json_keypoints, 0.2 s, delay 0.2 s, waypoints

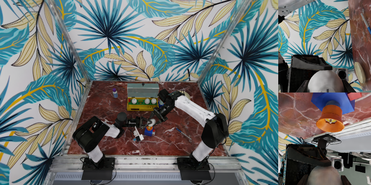R 208 -35 185, -38 65 -66, -78 -61 -14, 44. L 203 -23 181, -3 -100 3, 22 -4 -97, 44. Camera -106 55 889, 62 -1 -78, 0 -100 1
{"right": {"points": [254.0, -112.2, 263.9, 233.1, -15.3, 189.2, 183.3, -53.9, 180.1]}, "left": {"points": [206.5, 96.5, 176.8, 210.5, -24.6, 149.8, 196.2, -22.1, 212.0]}}

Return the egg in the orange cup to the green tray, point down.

{"right": {"points": [254.1, -113.4, 263.7, 239.7, -11.2, 191.0, 178.0, -58.6, 179.2]}, "left": {"points": [202.8, 96.5, 176.4, 208.2, -24.6, 151.4, 194.6, -22.3, 210.1]}}
